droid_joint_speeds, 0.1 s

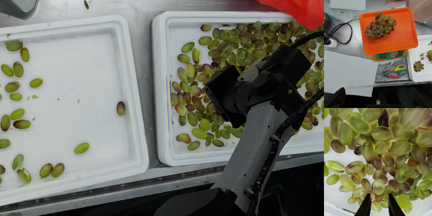R joints -45 148 128 -66 1 11, 357 -574 65, 3 -5 -100, -83 -56 1, 27. L joints 13 78 99 -84 7 11, 275 254 385, 47 -1 -88, 0 -100 2, 93. Camera 377 -51 1054, -4 -38 -92, -4 -92 39

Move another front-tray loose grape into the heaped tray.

[0.09, -0.54, -0.77, 0.12, 0.00, 0.17, 0.70, 0.00, 0.00, 0.00, 0.00, 0.00, 0.00, 0.00]
